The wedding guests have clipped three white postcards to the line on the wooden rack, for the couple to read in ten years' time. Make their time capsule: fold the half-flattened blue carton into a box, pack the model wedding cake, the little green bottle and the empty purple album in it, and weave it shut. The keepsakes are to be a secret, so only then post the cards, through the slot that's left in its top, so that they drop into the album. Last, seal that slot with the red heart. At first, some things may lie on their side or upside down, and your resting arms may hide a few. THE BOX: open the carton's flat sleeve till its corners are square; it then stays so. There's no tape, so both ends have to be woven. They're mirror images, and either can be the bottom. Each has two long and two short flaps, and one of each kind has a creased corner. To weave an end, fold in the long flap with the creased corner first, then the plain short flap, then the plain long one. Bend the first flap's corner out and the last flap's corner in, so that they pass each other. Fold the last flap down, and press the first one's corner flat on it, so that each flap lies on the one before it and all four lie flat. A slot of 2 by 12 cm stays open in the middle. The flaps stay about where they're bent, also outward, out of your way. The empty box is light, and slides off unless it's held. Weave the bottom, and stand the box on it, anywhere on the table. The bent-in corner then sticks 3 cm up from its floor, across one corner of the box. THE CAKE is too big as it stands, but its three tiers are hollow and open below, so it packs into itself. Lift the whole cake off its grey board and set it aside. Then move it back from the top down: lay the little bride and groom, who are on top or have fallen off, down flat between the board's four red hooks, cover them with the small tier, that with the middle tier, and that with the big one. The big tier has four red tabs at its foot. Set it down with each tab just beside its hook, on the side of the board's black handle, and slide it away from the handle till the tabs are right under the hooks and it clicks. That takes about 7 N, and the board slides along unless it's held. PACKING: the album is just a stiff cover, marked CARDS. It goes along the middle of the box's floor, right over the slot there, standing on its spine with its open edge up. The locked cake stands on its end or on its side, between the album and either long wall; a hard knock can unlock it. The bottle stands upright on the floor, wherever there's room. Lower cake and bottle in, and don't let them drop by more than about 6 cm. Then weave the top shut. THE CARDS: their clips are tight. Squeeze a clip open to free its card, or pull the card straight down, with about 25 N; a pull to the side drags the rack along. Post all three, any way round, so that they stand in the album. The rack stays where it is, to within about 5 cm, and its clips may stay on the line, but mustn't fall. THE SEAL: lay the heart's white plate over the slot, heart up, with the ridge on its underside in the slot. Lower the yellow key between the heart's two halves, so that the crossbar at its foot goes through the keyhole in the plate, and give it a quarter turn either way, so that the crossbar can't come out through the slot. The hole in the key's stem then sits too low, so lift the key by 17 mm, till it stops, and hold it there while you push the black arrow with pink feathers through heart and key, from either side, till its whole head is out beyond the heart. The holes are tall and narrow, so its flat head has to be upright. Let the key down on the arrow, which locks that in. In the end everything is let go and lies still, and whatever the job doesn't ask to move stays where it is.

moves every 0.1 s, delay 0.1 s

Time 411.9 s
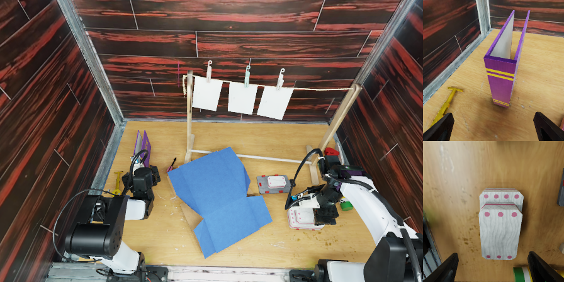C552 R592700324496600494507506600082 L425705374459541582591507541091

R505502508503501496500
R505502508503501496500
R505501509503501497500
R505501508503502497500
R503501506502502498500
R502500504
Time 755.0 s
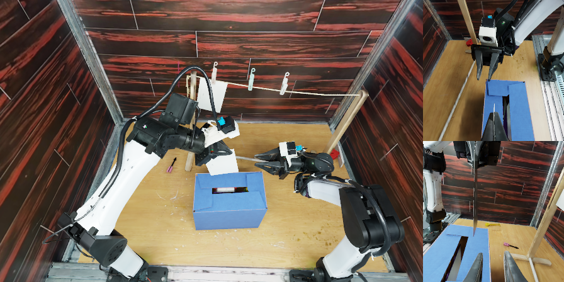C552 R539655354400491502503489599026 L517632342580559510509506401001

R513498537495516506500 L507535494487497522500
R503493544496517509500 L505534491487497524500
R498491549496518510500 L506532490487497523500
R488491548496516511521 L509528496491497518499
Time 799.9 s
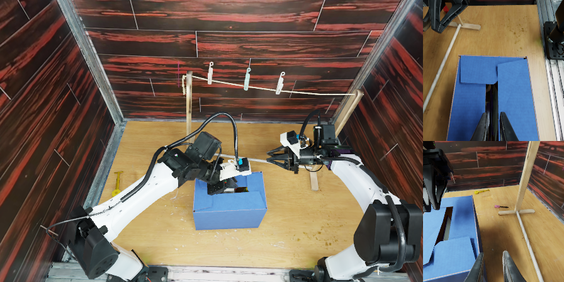C552 R551662361406530519521507597024 L521665335570571508506505400016

R534516503492515491500 L498503499
R529513501494513493500 L500502499
R532514502493514492500
R534516501492515492500
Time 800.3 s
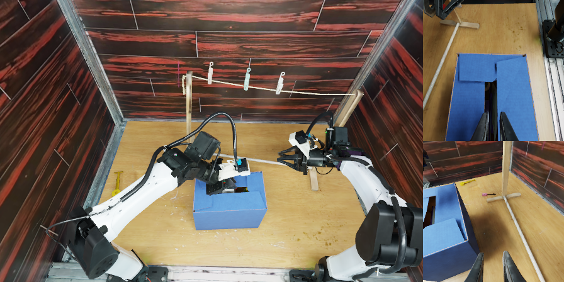C552 R562667364412538529536510593024 L521665334569572507505505400016

R530514500492514493500
R534515500492515493500
R535515500492516493500
R531513499493515494500
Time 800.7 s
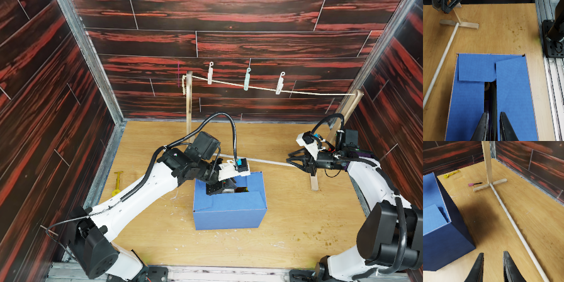C552 R572672367421547539550514586024 L521665334569572507505505400016

R534514499492516494500
R536514499493516494500
R534512498494515494500
R537514497493516494500
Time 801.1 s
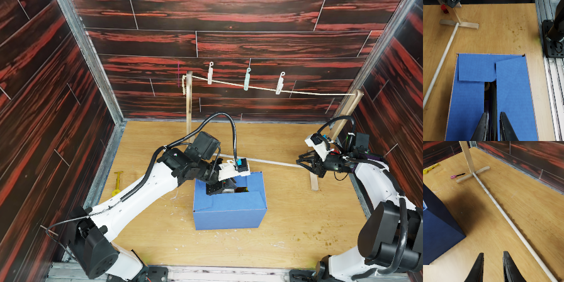C552 R584676368431554548564516575024 L521665334569572507505505400016

R537514497493516494500
R535513496494515494500
R538515495493516494500
R539516495493517494500
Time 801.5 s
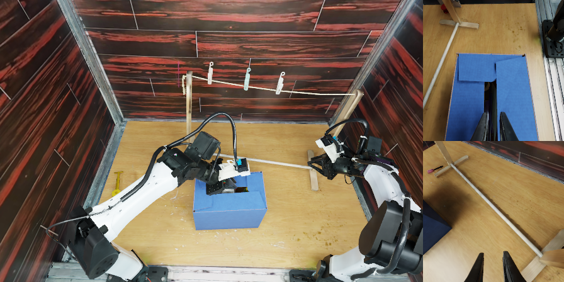C552 R596680368442561554576516563024 L521665334569572507505505400016

R538515496493516495500
R539516496493517495500
R541518497493517494500
R539518497493516495500
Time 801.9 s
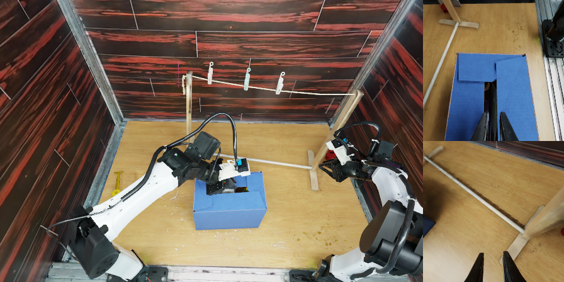C552 R609683367456568559586515548024 L521665334569572507505504400016

R541521499491517494500
R542521500490518494500
R538517501492517494500
R541514506492518493500
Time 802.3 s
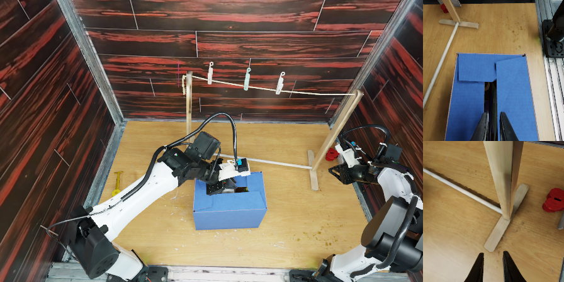C552 R620691366468576557594515532024 L521665334569572507505504400016

R543514510491520491500
R534510511493516492500
R533513512490517492500
R532514515487518491500
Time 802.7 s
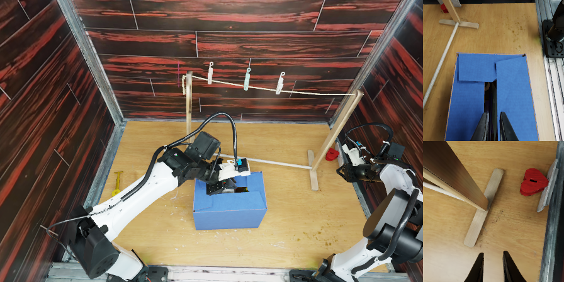C552 R631695368482583553598511516024 L521665334569572507505504400016

R534517521484520489500
R530521520481520489500
R526523518478520490500
R526522515478520490500
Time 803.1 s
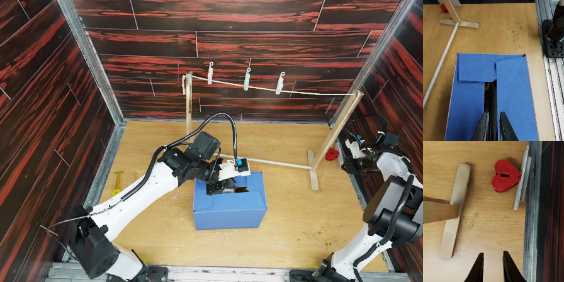C552 R641701377499591541600502499024 L521665334569572507505504400016

R519516506483516492500
R513514502487512494500
R509511502491508495500
R509509509495506496500
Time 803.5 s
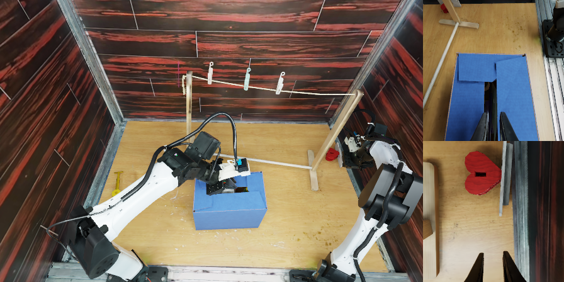C552 R646705382509596528599495487024 L521665334569572507505504400016

R507509510496504496500
R505509508497504497500
R503506507497503497500
R502506506498502498500
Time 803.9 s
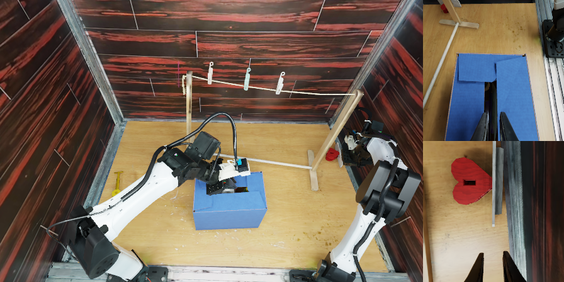C552 R648707385512596525598492485024 L521665335569572507505505400016

R501506506
R501508505
R500509506
R500508505
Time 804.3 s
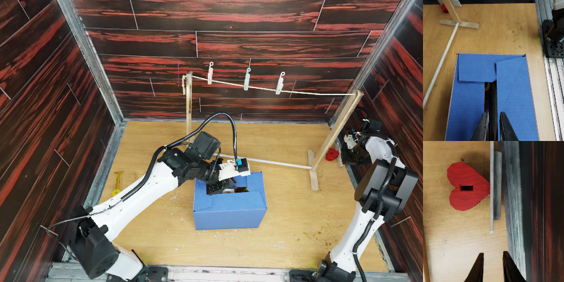C552 R649709387513596524598491484024 L521665335569572507505505400016

R499505504
R500503503
R500501502
R500502502
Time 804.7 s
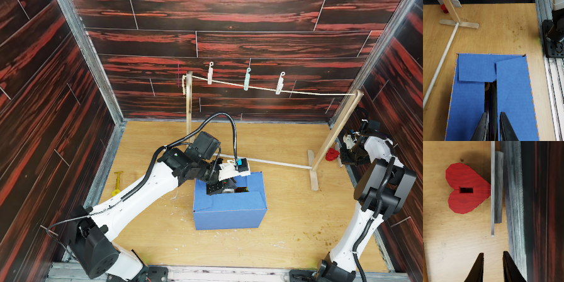C552 R649710387513596524598491484024 L521665335569572507505505400016

R499503501
R499502501
R499502501
hold
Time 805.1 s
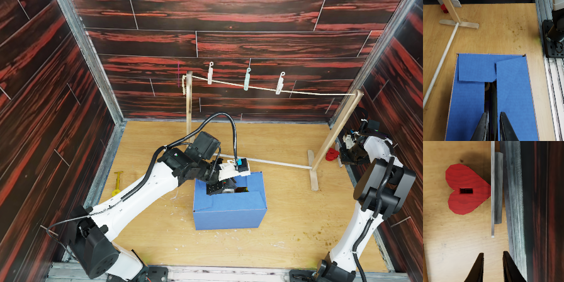C552 R649710388513596524598491484024 L521665335569572507505505400016

hold
hold
hold
hold
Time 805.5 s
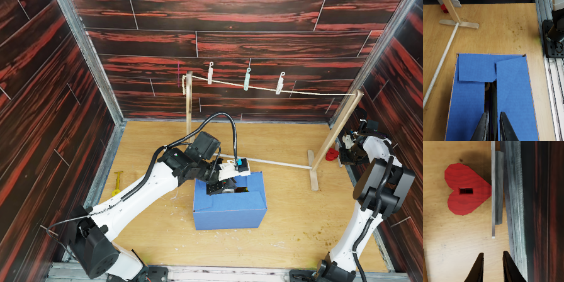C552 R649710388514596523598490483024 L521665335569572507505505400016

R504509508501500498500
R508518515501500495500
R507517514501500495500
R507520508500500496500
R508517502
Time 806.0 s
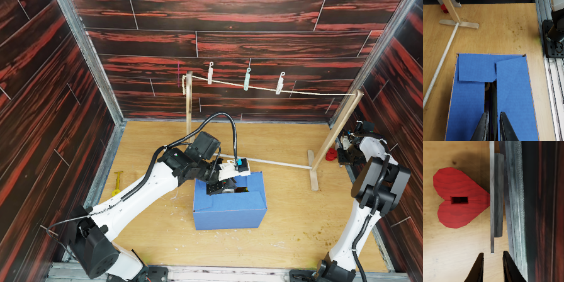C552 R650716390516596522598487484024 L521665335569572507505505400016

R510516499500501499500
R509520496
R506521494
R506518495
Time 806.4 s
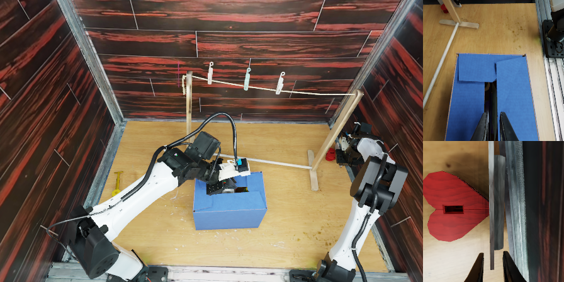C552 R651720392517596523598486483024 L521665335569572507505505400016

R505514496
R504511496
R503509496
R503508495
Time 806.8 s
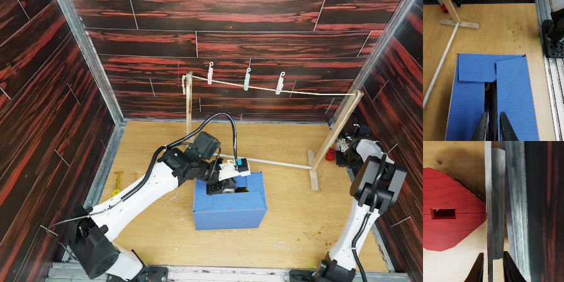C552 R652722392518596523598486483024 L521665335569572507505505400016

R502508495
R499504497
R496501500
R496500500499499501493
R497500499499499500493
R499499499499499500488
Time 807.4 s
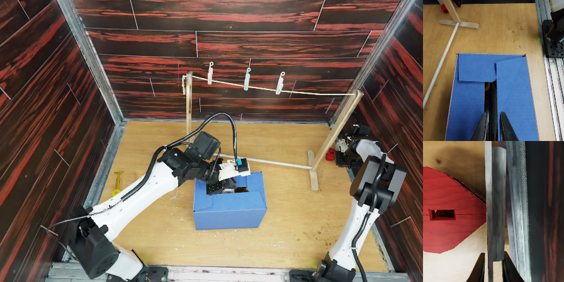C552 R652722392517596523598486483017 L521665335569572507505505400016

R499499499499499500490
R498499499499499500492
R499499499499499500495
R499499499499500500495
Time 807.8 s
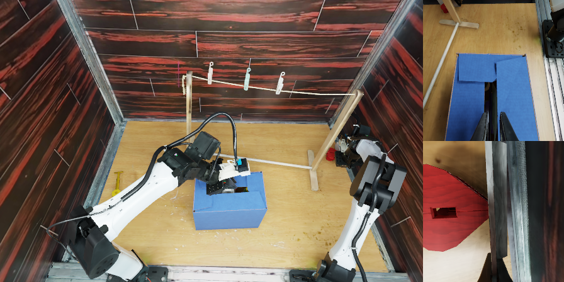C552 R652722392517596522598486483004 L521665335569572507505505400016

hold
hold
hold
R499500501500500500514
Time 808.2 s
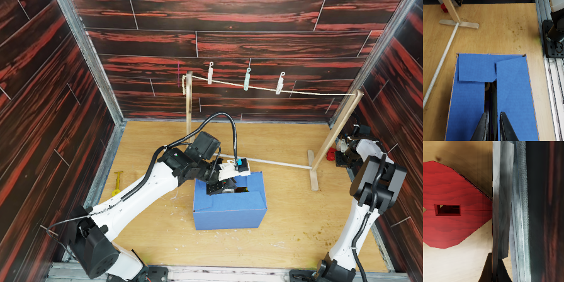C552 R652722391517596522598486483004 L521665335569572507505505400016

R499500501500500500496
R500500501501500500495
hold
hold
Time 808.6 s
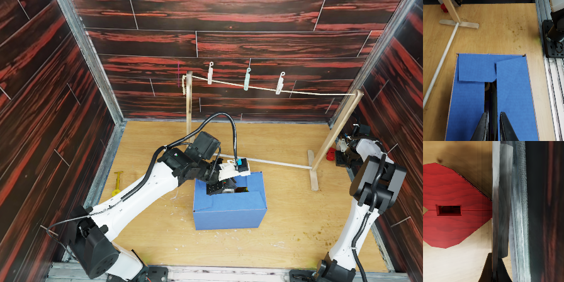C552 R652722392518596522598486483004 L521665335569572507505505400016

hold
R498496496499500501497 L507492504494499495520
R496491493498500502514 L514483507489498490520
R496481497503501502496 L522471520484496485527
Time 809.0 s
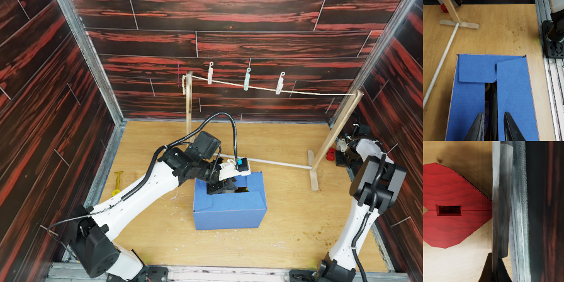C552 R652722391517596522598486483006 L523664336571570505506502400035

R495470502508503502495 L525464530482494482517
R494464502513505502500 L525463532482493482509
R492461499516506503500 L524466528482494483500
R492459500517506503500 L520471521484495485500
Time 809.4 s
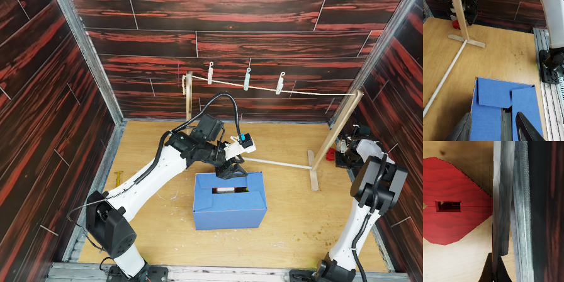C552 R649720388516596523597489480004 L531654347581559502513486402051

R493457498520507503500 L520470522485496485500
R493457495521509504497 L519470524485495485500
R493460492521509505514 L519470525486496486500
R494459487521510505496 L518477523489496488500
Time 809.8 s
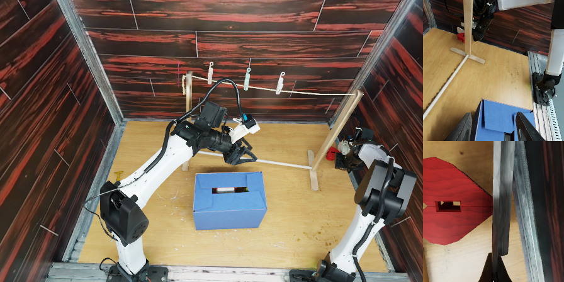C552 R644714384513594532596495473005 L537646356588548501516472405051

R495459481521511505495 L517482520492497490500
R493462475519511506500 L517487518495497492500
R490464473518510506500 L514492513496499494500
R500500500500500500500 L500500500500500500500
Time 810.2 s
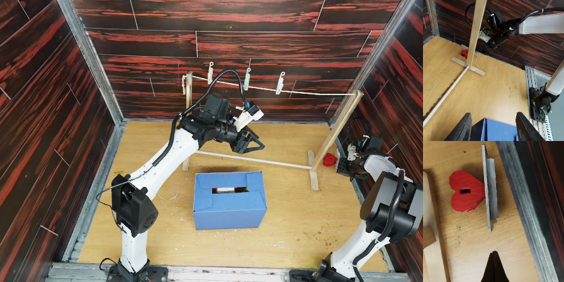C552 R641707374513589543593504463000 L543642362591542502518466408051

R500500500500500500500 L500500500500500500500
R503503504
R498498493 L499499499
R500491497 L499499499
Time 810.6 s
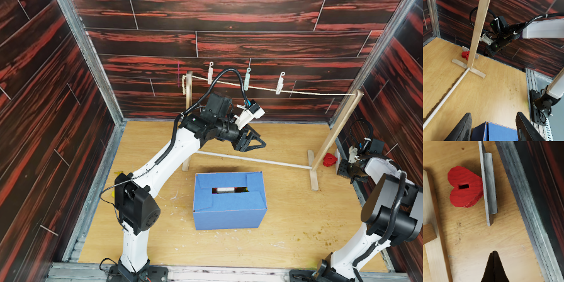C552 R642709374512590541593505463000 L543642362591542502518465408051

R501490499 L499499499
R501490499 L499499498
R501490499 L499499499
R501491500 L499499498
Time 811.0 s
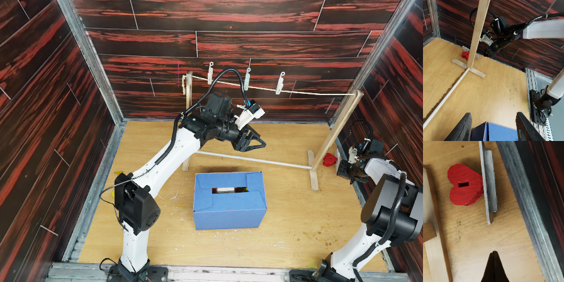C552 R641708373512590542593505463000 L543642362591542502518465408051

R501494501
hold
hold
hold
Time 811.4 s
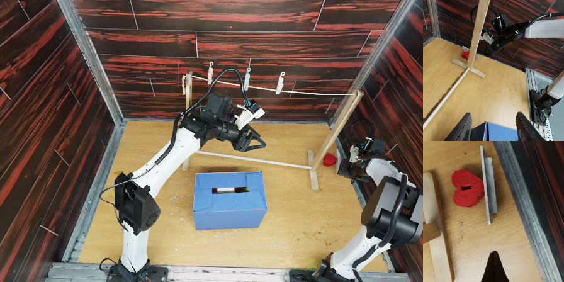C552 R641706374513589543593505463000 L543643362591542502518465408051

R502501503500499497523
R504500507500498495523 L499498499
R506500512501497491531 L499497499
R508500517501495489516 L500497499
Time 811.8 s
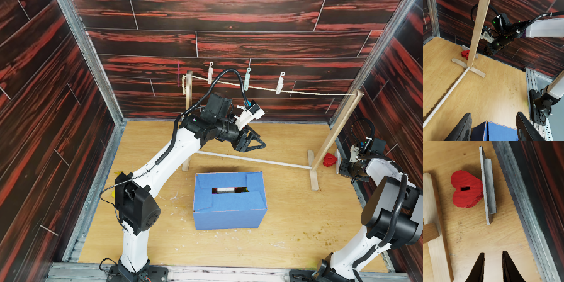C552 R642706374515589543593502463030 L543643362591542502518465408051

R506501516501496491508 L500497499
R506503517501496492500 L500497499
R508505516500496492500 L499497500
R508506517500496492500
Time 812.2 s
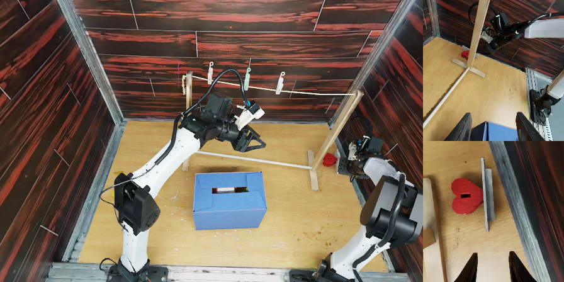C552 R643706377520587545594495467038 L543643362591542502518465408051

R507504518500496492500
R507502518501497493500
R505504517501497495500
R503507515500498497500
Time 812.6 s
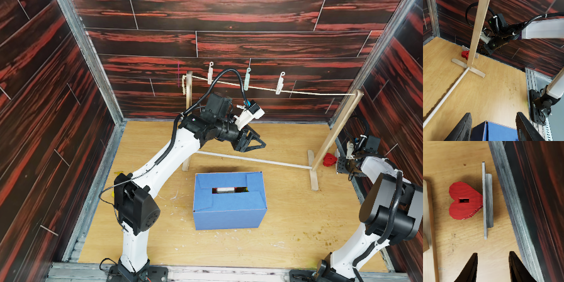C552 R644706379523586546595490470038 L543643362591542502518465408051

R502507513
R502505511
R503503510
R503503509
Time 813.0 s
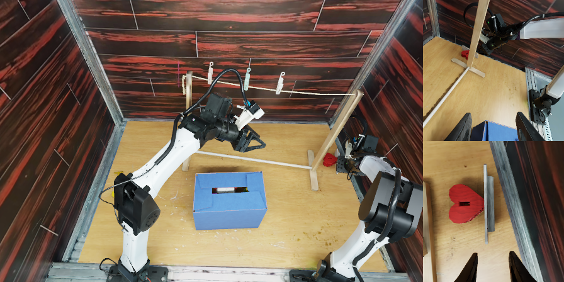C552 R644707380523586545595490471038 L543643362591542502518465408051

R503503509
R503504508
R502503507
R501502504
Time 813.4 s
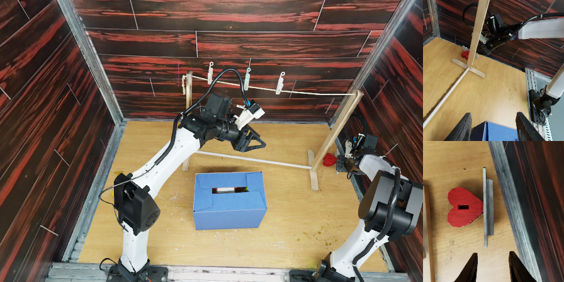C552 R645708382524586545595489471038 L543642362591542502518465408051

R500500502
hold
hold
hold
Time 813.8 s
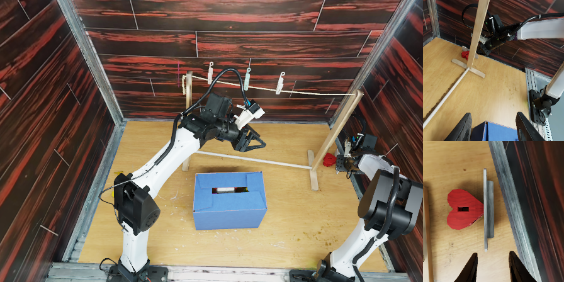C552 R645708382524586545595488471038 L543642362591542502518465408051

hold
R500511506
R501521511500499500500
R501522510
R505521508
R508514507
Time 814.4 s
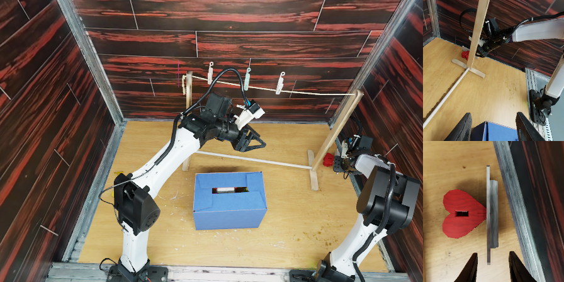C552 R645715385523587544595488472038 L543642362591542502518465408051

R511511508501501499500
R511511506
R509510504
R507508503501501501500
